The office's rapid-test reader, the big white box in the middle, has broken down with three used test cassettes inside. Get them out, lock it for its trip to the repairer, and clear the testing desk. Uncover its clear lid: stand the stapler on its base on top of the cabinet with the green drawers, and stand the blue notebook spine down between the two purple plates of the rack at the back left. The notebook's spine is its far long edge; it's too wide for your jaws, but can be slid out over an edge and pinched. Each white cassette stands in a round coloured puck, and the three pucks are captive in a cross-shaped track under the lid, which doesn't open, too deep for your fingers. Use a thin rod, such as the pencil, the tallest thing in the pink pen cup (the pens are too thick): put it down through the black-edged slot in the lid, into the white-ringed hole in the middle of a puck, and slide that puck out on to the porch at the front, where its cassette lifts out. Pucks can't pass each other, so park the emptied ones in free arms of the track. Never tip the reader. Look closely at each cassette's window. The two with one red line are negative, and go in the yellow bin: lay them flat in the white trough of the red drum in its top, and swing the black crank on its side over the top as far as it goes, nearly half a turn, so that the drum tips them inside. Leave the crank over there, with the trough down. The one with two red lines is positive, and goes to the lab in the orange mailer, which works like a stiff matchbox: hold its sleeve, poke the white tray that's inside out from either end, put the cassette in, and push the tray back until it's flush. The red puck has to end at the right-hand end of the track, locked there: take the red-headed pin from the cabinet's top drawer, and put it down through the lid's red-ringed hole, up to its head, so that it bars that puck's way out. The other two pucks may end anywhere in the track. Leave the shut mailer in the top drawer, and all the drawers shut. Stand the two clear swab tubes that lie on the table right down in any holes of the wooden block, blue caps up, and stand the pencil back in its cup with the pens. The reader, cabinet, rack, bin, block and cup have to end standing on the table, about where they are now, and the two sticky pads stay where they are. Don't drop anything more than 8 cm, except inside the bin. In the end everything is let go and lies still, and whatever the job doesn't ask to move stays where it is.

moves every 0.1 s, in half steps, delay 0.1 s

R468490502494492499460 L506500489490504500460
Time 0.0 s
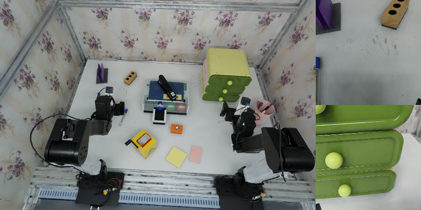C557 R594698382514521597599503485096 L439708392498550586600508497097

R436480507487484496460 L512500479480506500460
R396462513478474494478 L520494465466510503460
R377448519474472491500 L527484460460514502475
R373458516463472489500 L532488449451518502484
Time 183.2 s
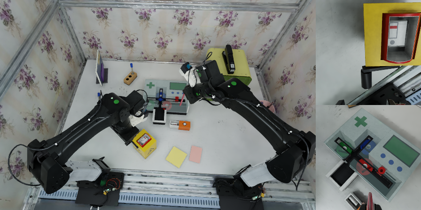C557 R525663374458573554579500561006 L467688330504600501572498430040

R434494536 L493532495
R428492537503502504495 L493532497498498502500
R435490540503506504495 L496532499
R441486541505508503495 L496530499500498502500
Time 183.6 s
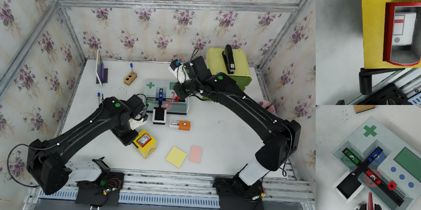C557 R514664379456573552577501564006 L466694328502600499572498430040

R449496539502508500495 L498524500
R464510532500508498495 L501518504
R473516526497508496495 L501514506
R480516520497508496495 L501512506
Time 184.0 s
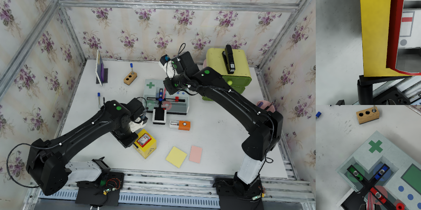C557 R505664385456573552577501564006 L465698327501600499572498430040

R483510518497506496495 L501510506
R487506515499506496495 L501508504
R492502510 L500506502
R497502505 L500510502
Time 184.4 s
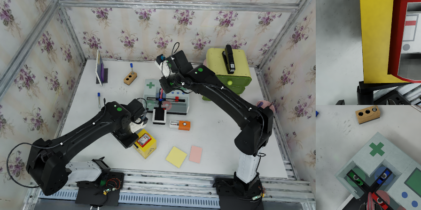C557 R501666388457574551578501563006 L465699328502600499572498430040

L498514502
L498518502
R503498504 L499518504
R503498504 L501512504
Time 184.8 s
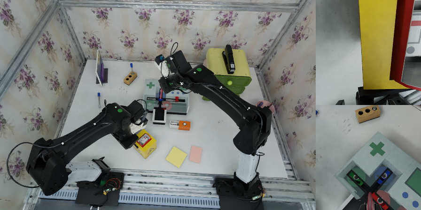C557 R501667388458575551578501563006 L465702327501600499572498430040

L501506504
L501502504
hold
hold
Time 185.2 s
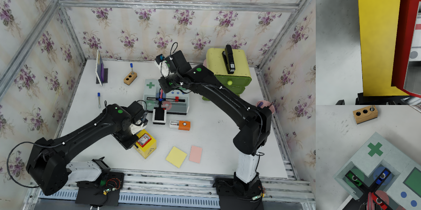C557 R501666388459575552579500561006 L465703328502600499572498430040

hold
hold
L500500500498500500468
L500500500498500500468
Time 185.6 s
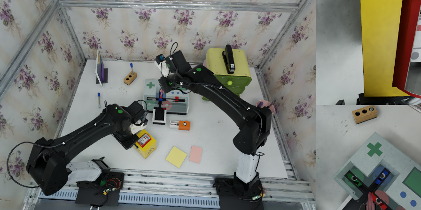C557 R501666388459575553579500561006 L465703328502600500572499431032

L500500500498500500484
L500500500498500500494
L500500500498500500494
L500500500498500500494
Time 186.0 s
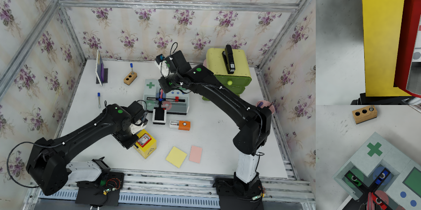C557 R501666388459575553579500561006 L465703328501600500572499431015

R496508501 L504486497
R495518503496500499495 L507472494
R489530506495498497495 L514462487
R486538511 L518456480
R502532508 L523460475
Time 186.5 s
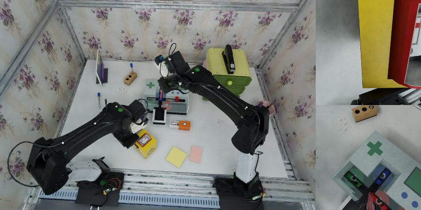C557 R501669389460576551579500561006 L466700327501600499572499431015

R517518505504498501495 L527466470
R533516502505498503495 L532474467
R544508495505498503495 L536482464
R544490497507498505495 L537492462
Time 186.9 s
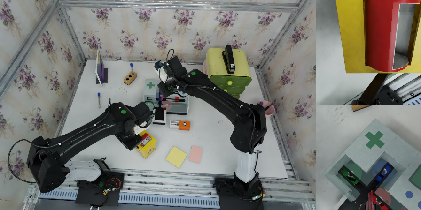C557 R502678389463579549579500561006 L470695324500600501572501431014

R536482497507498505495 L539500461
R520484496507496507495 L538510464
R511492496507496505495 L536518466
R507490496505496505495 L526516476
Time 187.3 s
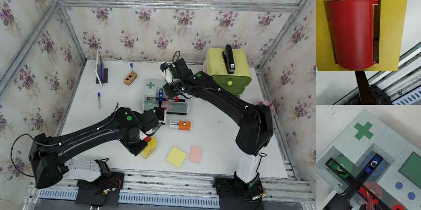C557 R508680389464579550580499559006 L475695319500600501571501430014

R506486499505496505495 L522520479
R506484499505496505495 L519522482
R506488499505496503495 L519526482
R506488499505496503495 L516522487
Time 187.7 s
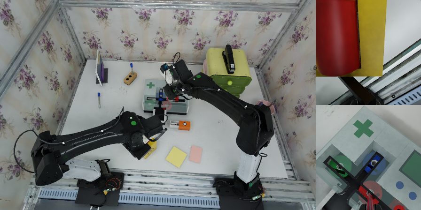C557 R508681389464579549580499560006 L478697316500600501572500430014

R506486499503496504495 L510520490
R506486499503496504495 L509520492
R506486499503496504495 L505518495
R504486497503496504495 L505520495
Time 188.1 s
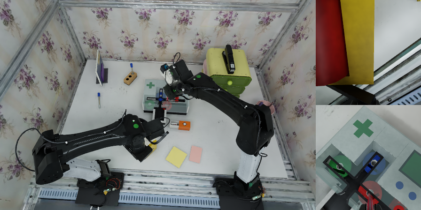C557 R508681389464579549580499560006 L479700315501600500572499431014

R504486497503496504495 L505522495
R504486497505498503495 L505520495
R504488497 L503516495
R502486498 L502510498
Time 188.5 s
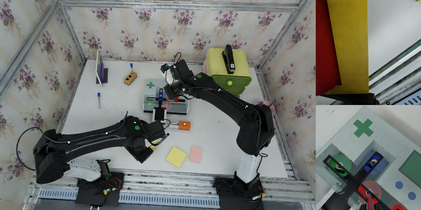C557 R509681389464579549580499561006 L480702314502600499572498431014

R500490500 L500506498
R498496502 L500506498
L500506498
L500504498
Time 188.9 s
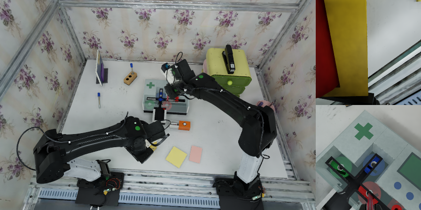C557 R509679389462578551579499561006 L480703314502600499572498431015

R500504500 L498504498
R500504500 L498504498
R500504500 L498504498
R500504500
L498504498
L498504498
L498504498
L498504498500502500518
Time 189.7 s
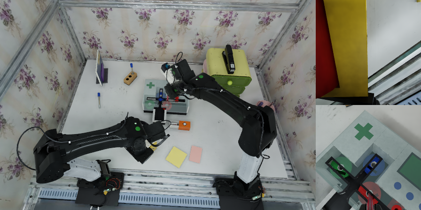C557 R509679389462578551579499561006 L480703314502600499573498431015

L498502498500502500518
R500504500 L498500498500502500513
L505490503
L507490503
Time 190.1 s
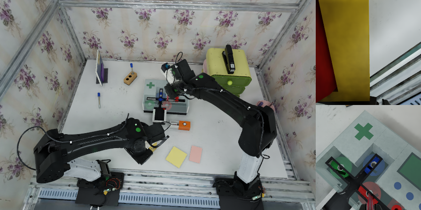C557 R509679389462578551579499561006 L479704313500600499573499431031

L507490503
R500506500 L505460505
R498508500498500500495 L503430505
R498508500496500499495 L497408507502498498500
R496506503 L488436500
R496506503 L466466511499494506500
